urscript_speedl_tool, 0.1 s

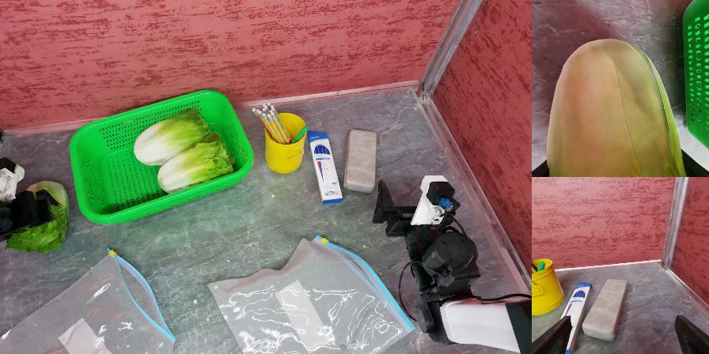R 273 606 352, -4 4 100, 100 3 4, 93. L -466 697 330, 17 91 38, 93 -28 25, 80. Camera 750, 0 85 53, 100 0 0

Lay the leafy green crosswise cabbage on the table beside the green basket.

speedl(in_tool([0.000, 0.000, 0.000, 0.00, 0.00, 0.00]), a=5) # right
rq_move(0) # right
speedl(in_tool([-0.022, -0.011, 0.045, 0.00, 0.00, 0.00]), a=5) # left
rq_move(146) # left
